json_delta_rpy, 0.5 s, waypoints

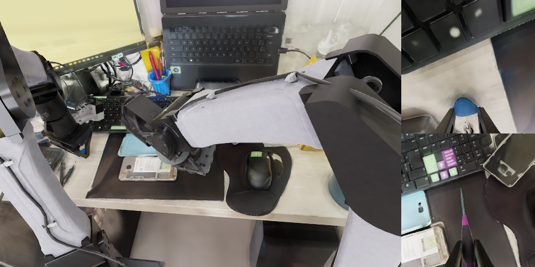R 259 64 78, 55 -7 -83, -23 -97 -7, 16. L 283 374 20, -2 -2 -100, -33 -94 2, 29. Camera -85 -4 561, 63 10 -77, 10 -99 -5

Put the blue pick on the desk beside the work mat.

{"right": {"position": {"x": 13.9, "y": 23.5, "z": 19.0}, "rotation": {"roll": 4.6, "pitch": -4.5, "yaw": -0.7}, "grip": 0.12}, "left": {"position": {"x": 1.0, "y": 4.1, "z": -6.1}, "rotation": {"roll": 0.5, "pitch": -0.7, "yaw": -0.7}, "grip": 0.27}}
